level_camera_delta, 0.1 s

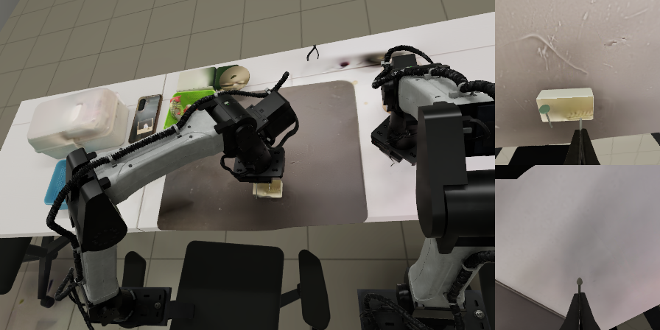R 141 683 329, 0 100 -1, 65 -1 -76, 1. L -138 647 300, 3 100 0, 99 -3 -14, 1. Camera 717, -25 86 45, 96 28 0

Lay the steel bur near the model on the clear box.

R500500500500500500499 L502517501498495504499
